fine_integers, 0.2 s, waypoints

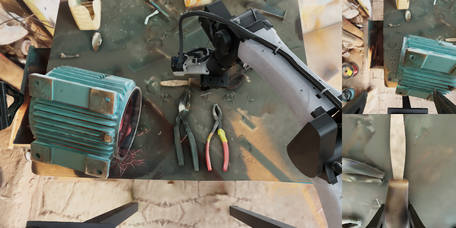R 434 -21 22, -5 25 -97, 100 0 -5, 30. L 278 354 306, 46 1 -89, -1 -100 -2, 92. Camera 155 52 658, 28 3 -96, 2 -100 -2
43411,-2067,2166,-20771,-20557,-2129,3046,27846,35444,30566,-30389,142,-7423,9177

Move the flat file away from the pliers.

43785,-1951,6006,-20830,-20578,-2546,0,27860,35436,30585,-30385,157,-7440,9180
